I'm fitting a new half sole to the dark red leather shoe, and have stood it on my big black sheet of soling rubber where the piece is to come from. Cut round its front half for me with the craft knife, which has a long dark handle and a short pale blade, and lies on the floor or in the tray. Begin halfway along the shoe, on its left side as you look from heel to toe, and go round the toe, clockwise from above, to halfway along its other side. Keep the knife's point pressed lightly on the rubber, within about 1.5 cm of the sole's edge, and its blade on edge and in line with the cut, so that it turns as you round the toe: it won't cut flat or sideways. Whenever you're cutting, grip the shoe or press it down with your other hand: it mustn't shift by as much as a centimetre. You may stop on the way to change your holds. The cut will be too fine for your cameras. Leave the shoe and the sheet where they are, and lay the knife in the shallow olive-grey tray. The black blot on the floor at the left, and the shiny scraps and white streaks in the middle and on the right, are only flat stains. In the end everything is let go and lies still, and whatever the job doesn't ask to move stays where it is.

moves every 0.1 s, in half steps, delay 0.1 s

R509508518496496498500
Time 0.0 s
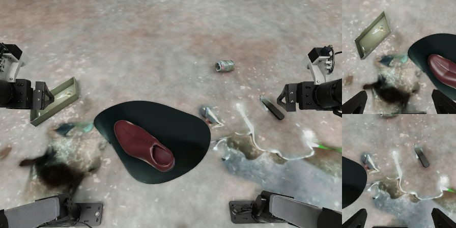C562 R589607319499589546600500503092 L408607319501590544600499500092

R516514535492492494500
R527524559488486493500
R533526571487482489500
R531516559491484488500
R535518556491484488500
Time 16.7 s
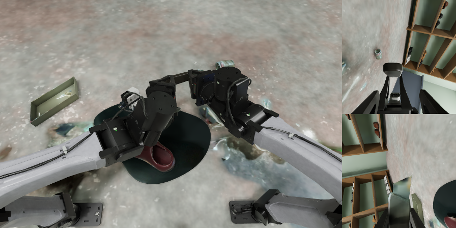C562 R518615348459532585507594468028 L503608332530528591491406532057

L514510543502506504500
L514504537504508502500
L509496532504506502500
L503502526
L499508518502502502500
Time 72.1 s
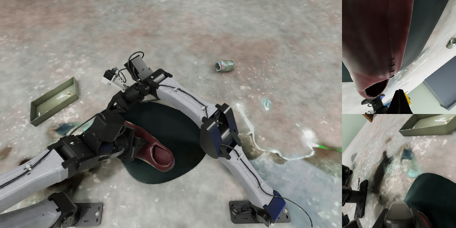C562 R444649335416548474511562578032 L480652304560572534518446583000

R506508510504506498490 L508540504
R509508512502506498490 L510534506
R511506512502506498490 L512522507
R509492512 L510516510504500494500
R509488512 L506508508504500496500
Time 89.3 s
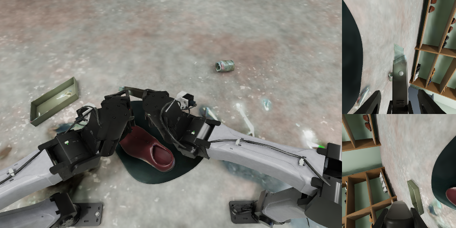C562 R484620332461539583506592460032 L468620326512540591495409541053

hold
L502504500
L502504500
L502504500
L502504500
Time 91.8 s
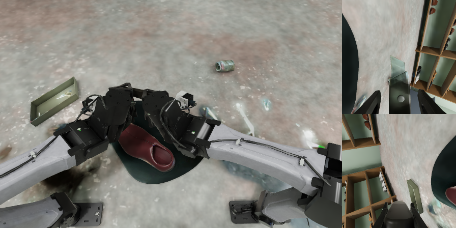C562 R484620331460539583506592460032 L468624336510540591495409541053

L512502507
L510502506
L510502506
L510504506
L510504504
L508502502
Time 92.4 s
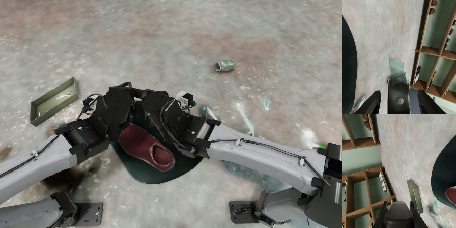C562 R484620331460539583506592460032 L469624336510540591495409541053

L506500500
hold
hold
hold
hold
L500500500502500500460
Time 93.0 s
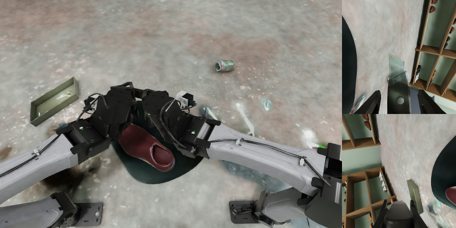C562 R484620331460539583506592460032 L469624337511540591495409541053

L500500500502500500460
L500502500500500500466
L500502500500498500473
L500502500500500500473
L500500500500500500473
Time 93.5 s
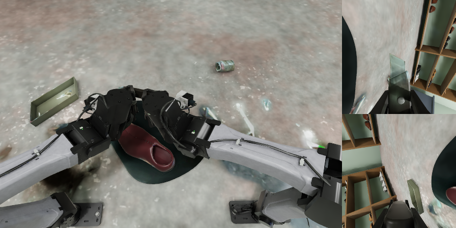C562 R484620332460539583506592460032 L469624337511540591495409541028

R500504500498500500522
R500502500500500500522
R500504500500500500520
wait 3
R517486481500504498500
R532470464502506496500
R544464450502506496500
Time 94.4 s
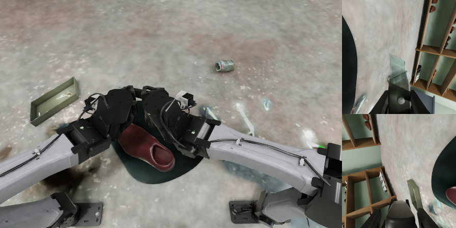C562 R484620331460539583507591460052 L469625337511540591495409541028

R549460440502506498500
R549474440500506496500 L484496495498496496490
R548488446500506494500 L465492490494494494490
R542510466497502488500 L444504507486490493490
R537524484495500484500 L427516523478488491490
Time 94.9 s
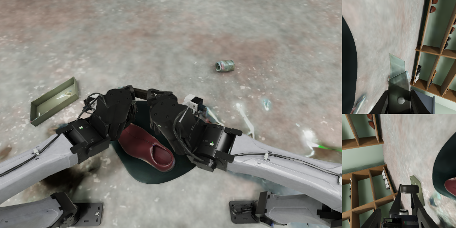C562 R489611321458537583506592462052 L467624337510541591494409542028

R530528497495498482500 L431524531476490491490
R542526500495494474505 L435524525471492487490
R558522501497490468505 L437530521469492485490
R564516501496490466500 L441532517467492487490
R568514499496486464506 L437536515465490486490
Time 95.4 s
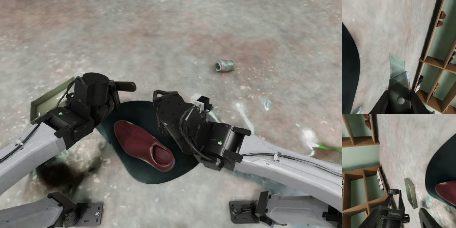C562 R494613322461541582514591461057 L452626344504551586486415551028

R570518499496484460506 L435536513463490484490
R568520499494482460500 L436536511465490484490
R570520501494482460506 L434536509463490484490
R572518501494482460506 L436538507463492484490
R568516501494482462500 L436536505463490484490
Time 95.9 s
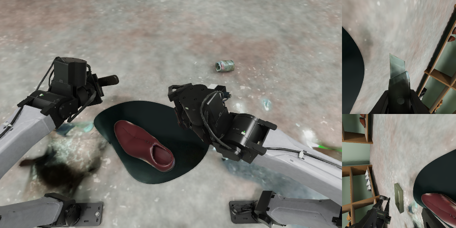C562 R507613326464549579533586461066 L436630349500565576475426563028

R570510499494482462506 L434538503463490484490
R570504501494482462506 L434540501461492482490
R568498501494482466500 L436540501461492482490
R570490503496482466505 L434540499461494482490
R572490503496480466505 L436542495459494482490
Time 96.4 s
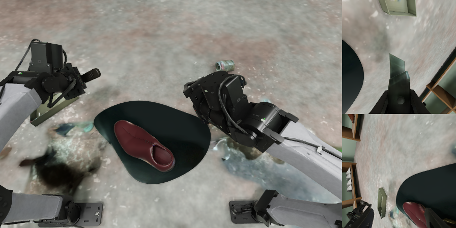C562 R520615330470559575553576461074 L420634354498577564461441571028

R564490499497482468500 L444540491463496484490
R566492499497482468506 L443542487461496482490
R566492499494480466506 L441546485459494482490
R556490497497484472500 L453540484465496484490
R558488499497482470506 L453544480463494482490
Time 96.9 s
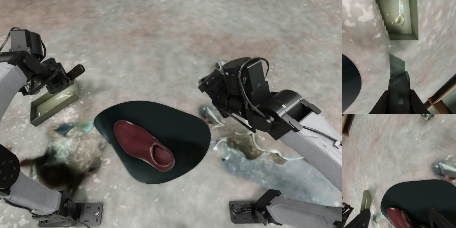C562 R535614334478566572569563464082 L402639359500587549451457576028

R562494499495482468506 L451548474461494478490
R552494498495486474500 L463538478467496481490
R554496500493486472500 L459546472465492480490
R554500502491484470500 L460548468463492478490
R566500507490484466500 L449552474461488474490
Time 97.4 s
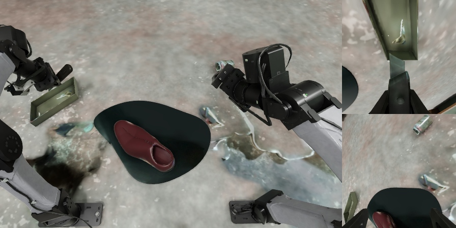C562 R546612336483570570580551468088 L391643361503592538444470577028

R573504511490484464500 L440560469459484472490
R570506509488482463500 L452564458461484472490
R562504507486482467500 L470562453463486472490
R552504504489482470500 L488552453467488474490
R542506500489484474500 L496542458471490475490
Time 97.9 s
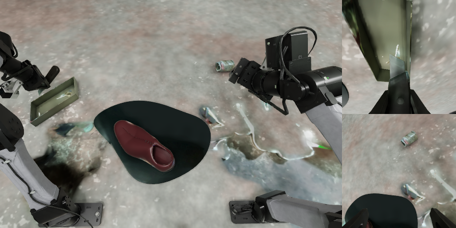C562 R560610341494574567589534471088 L376651362508596527434484574028

R534506496489486478500 L504538460475492479490
R526504499489488484500 L510534461477494481490
R522504499491490486500 L514532461479494481490
R520506497491492488500 L516530465481494483490
R518506497492494490500 L514530465481494483490
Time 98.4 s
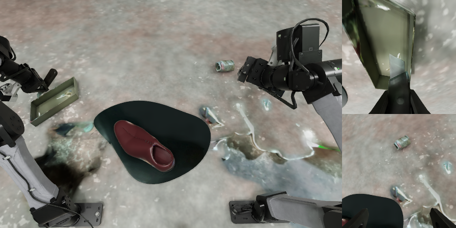C562 R566610342498576565594525474088 L374654361509597524432489573028

R518504497494494490500 L515532467481494483490
R518504499494494492500 L513534467481494483490
R514504497494494494500 L513534467481494483490
R508504498494496496500 L515528467481494483490
R502504496494496496500 L517524469483494485490
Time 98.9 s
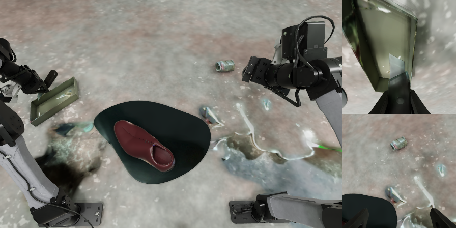C562 R569610343500576564595520476088 L373656361510597523432490572028

R500506494494498498500 L517520469483496485490
R500506494 L519520469483496485490
R500506494 L519520469483496485490
R500504496 L517518469485496487490
R498502496 L513512473487496489490
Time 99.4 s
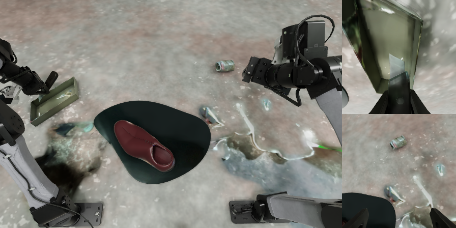C562 R569610342500578563595519476088 L374658359513597520431495573028

R498502498 L511506479490496492490
L507504486492496494490
L506502492
hold
hold
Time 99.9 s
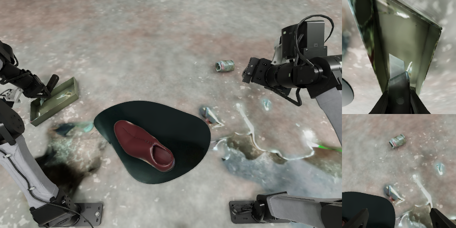C562 R569610342500578562595518476088 L375659357517597515430501571028

L500498504
L498498504
L498498504
hold
hold
hold
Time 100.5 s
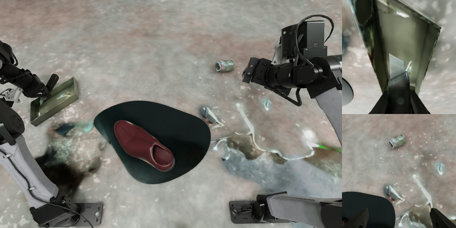C562 R569610342500578562595518476088 L375659357517597516429501571028

hold
L494520494494502506490
L489540488491500512490
L483558485485500519490
L477570481481500523490
L478550491487500521490
L482546497491502518490
L486546497493502516490
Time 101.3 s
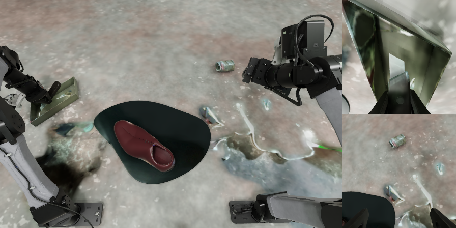C562 R569610342500578562595518476088 L373666354512599508429503570028

L490540496493502514490
L492540498495502512490
L494536502496502510490
L498532502496502510490
L498530502496502508490
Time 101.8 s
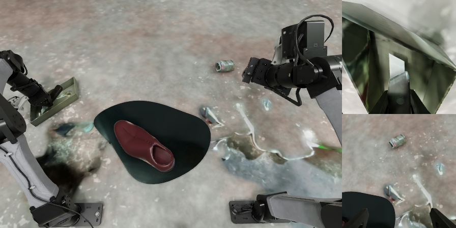C562 R569610342500578562595518476088 L372672353508600505429502570028

L500532502498502508490
L500534502498502508490
L500528500496502508490
L500524504498502508490
L500526506498502508490
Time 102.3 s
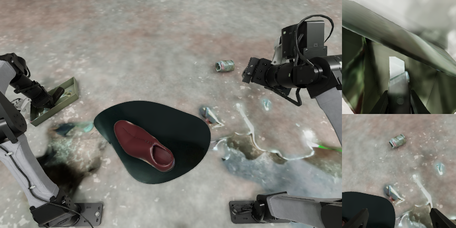C562 R569610342500578562595518476088 L372674353508600505429502570028

L500526504498502508490
L500524504498504508490
L500524504498504506490
L500524504500504506490
L500524504500504506490
L500524504498504506490
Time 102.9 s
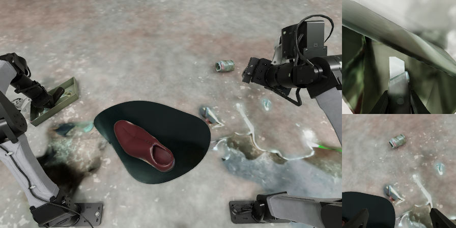C562 R569610342500578562595518476088 L372675353507600505429502570028

L500520502498502506490
L498516502
L498512500
L496508500
L496504498
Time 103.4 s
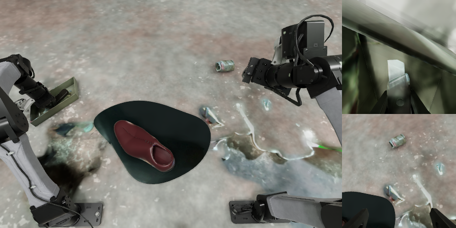C562 R569610342500578562595518476088 L373677354505600504430500571028

L496504496
L498504496
L498504496
L498504498
L498504498
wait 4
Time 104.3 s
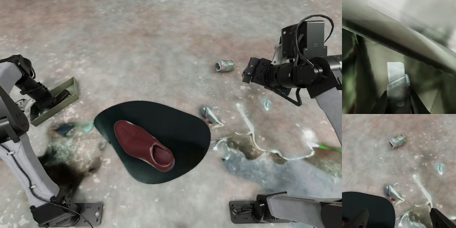C562 R569610342500578562595518476088 L373678354505600504430500571028

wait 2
L500496500500500500518
L498496500500500500518
L500496500500500500516
L496496504
L494496504
L494496504
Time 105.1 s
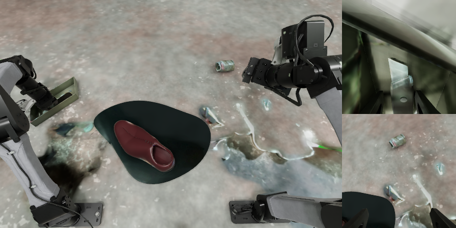C562 R569610342500578562595518476088 L373678353505600502430502571044

L494484504
L494472504
L494448506
L494426506
L500394498
L505376486
L511374475496500496500
L515380467492500494500
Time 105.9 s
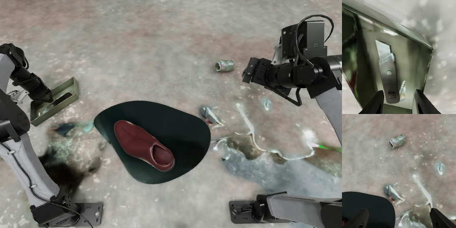C562 R569610342500578562595518476088 L371665358501600509430495571045

L516422459488500493500
L518456457486500491500
L518482455484500491500
L515482467490500492500
L509476476494500494500
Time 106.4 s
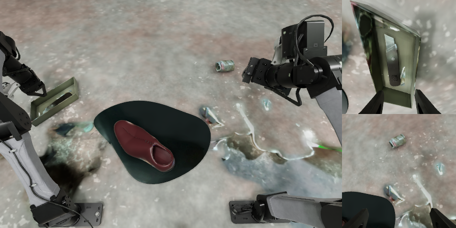C562 R569610342500578562595518476088 L372656357503600506430497571045

L507470480
L507474484
L505486486
L506492490
L504492496
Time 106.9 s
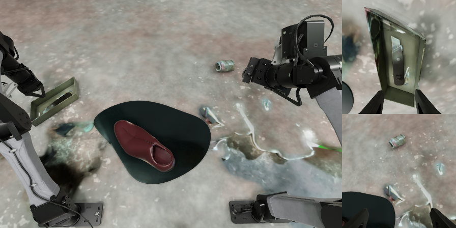C562 R569610342500578562595518476088 L372654354504600503429501571045

L502492502
L502492504
L502492504
L500494504
L500494504
L500494504
L500494504
L500494504
L500494502
L500494502
L500494502
L500494502
L500494502
L498494502
L498496502
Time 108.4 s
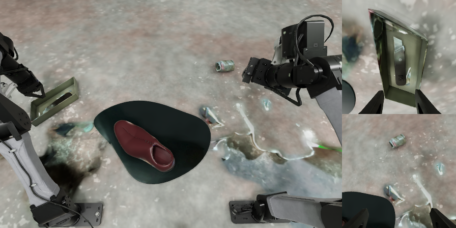C562 R569610342500578562595518476088 L372653354505600503429501571045

hold
hold
hold
hold
hold
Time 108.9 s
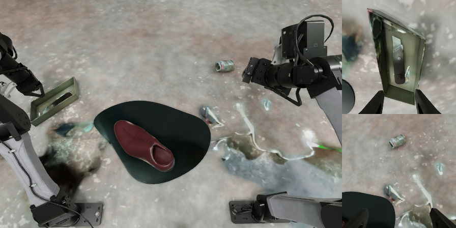C562 R569610342500578562595518476088 L372652354504600504430500571045

done
